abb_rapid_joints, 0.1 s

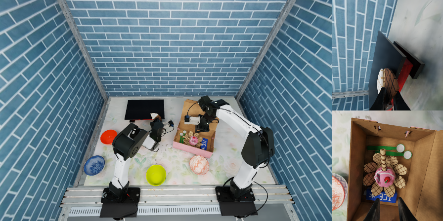R joints 23 102 89 -68 -14 -58, 324 -128 153, 4 28 -96, 99 -15 0, 27. L joints -32 118 46 54 -32 64, 455 124 79, 96 2 -27, -25 -27 -93, 12. Camera -135 77 889, 64 -2 -77, -1 -100 1
T_ROB_R: MoveAbsJ [22.6,102.4,89.4,-67.9,-13.9,-57.7], vmax, fine, tool0;
T_ROB_R: g_MoveTo 27.0;
T_ROB_L: MoveAbsJ [-31.6,118.2,45.8,53.9,-32.0,64.5], vmax, fine, tool0;
T_ROB_L: g_MoveTo 12.2;

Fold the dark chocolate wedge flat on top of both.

T_ROB_R: g_MoveTo 27.2;
T_ROB_L: MoveAbsJ [-31.3,115.8,46.7,52.2,-31.1,65.6], vmax, fine, tool0;
T_ROB_L: g_MoveTo 0.0;
